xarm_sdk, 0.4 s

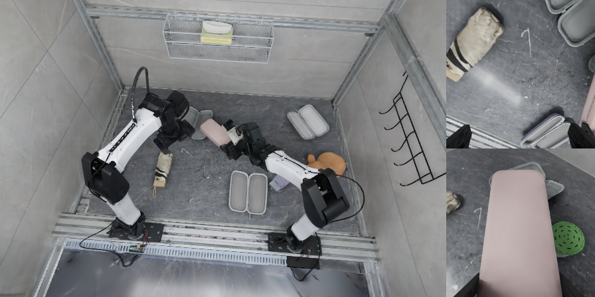R 351 -24 139, 53 59 -61, 75 -66 1, 68. L 294 163 197, 11 -9 -99, 69 -71 15, 93. Camera -180 -24 985, 51 2 -86, 7 -100 2
right.set_servo_cartesian([351.2, -23.7, 138.5, 179.2, -52.5, 49.4])
right.set_gripper_position(617)
left.set_servo_cartesian([294.0, 162.8, 197.2, 171.6, -0.8, 44.3])
left.set_gripper_position(847)

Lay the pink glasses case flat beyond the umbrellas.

right.set_servo_cartesian([297.5, 3.1, 125.2, 180.2, -49.3, 53.3])
right.set_gripper_position(241)
left.set_servo_cartesian([296.9, 146.5, 204.9, 173.0, -0.1, 55.0])
left.set_gripper_position(850)
